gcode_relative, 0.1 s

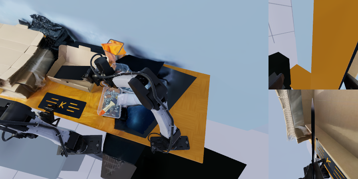R 354 233 111, 22 89 -39, -13 -37 -92, 2. L 197 407 -28, 78 -29 -56, 55 -14 83, 92. Camera -132 -41 827, 49 -2 -87, -3 -100 0

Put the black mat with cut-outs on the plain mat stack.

T1 G91 G1 X0.0 Y0.0 Z0.0 A0.0 B0.0 C0.0 S0.0
T2 G91 G1 X-7.6 Y4.6 Z0.2
